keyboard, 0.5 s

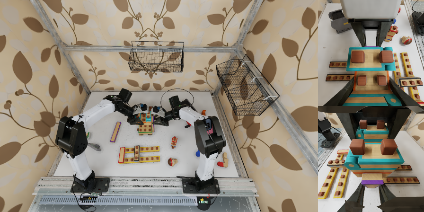R -34 725 459, -87 50 -2, -2 0 100, 31. L -107 701 458, 67 74 0, 0 -1 -100, 63. Camera 867, 0 78 63, 100 0 0

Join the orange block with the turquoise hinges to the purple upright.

R> x25 L> d1 s1 z17
